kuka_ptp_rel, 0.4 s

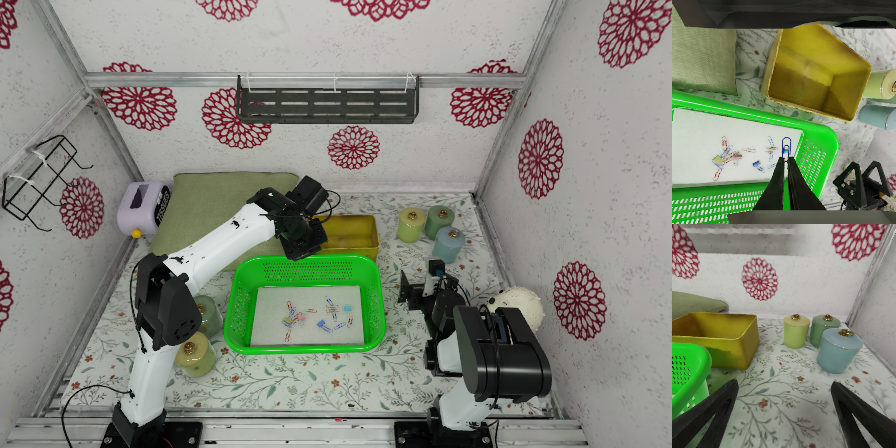R joints -2 91 8 72 -7 0, 352 -299 116, 98 8 -17, 8 -100 0, 93. L joints -40 126 122 -65 1 -61, 386 -27 167, 29 -25 -92, 30 -89 33, 6. Camera -143 -77 861, 67 0 -75, 0 -100 1

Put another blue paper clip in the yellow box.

L: PTP_REL {A1 3.05, A2 5.79, A3 -1.89, A4 19.43, A5 -0.53, A6 5.26}
L: GRIP(0.0)
